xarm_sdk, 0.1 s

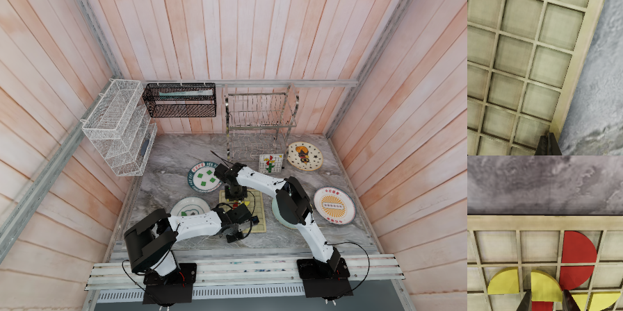R 304 32 23, 3 -5 -100, 2 -100 5, 24. L 154 39 19, 15 -24 -96, -96 -27 -9, 1. Camera -107 68 892, 62 -3 -78, -3 -100 1
right.set_servo_cartesian([304.1, 32.5, 22.9, 177.0, -1.5, 1.3])
right.set_gripper_position(218)
left.set_servo_cartesian([153.7, 39.4, 19.4, -174.9, -15.6, -75.9])
left.set_gripper_position(12)

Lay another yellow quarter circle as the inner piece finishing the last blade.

right.set_servo_cartesian([304.8, 34.2, 22.6, 177.4, -1.7, 1.4])
right.set_gripper_position(116)
left.set_servo_cartesian([142.8, 56.7, 0.5, -177.1, -10.3, -75.5])
left.set_gripper_position(18)
